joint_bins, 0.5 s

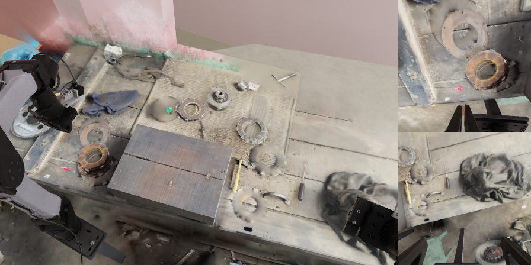R joints -14 76 99 -85 -6 -11, 273 -355 322, 48 1 -88, -1 -100 -2, 92. L joints 32 89 75 -75 1 27, 230 454 145, 0 0 -100, 8 -100 0, 5. Camera 8 -110 861, 47 24 -85, 45 -89 0

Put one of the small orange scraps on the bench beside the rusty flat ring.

128 128 128 128 128 128 255 158 149 107 169 128 133 0
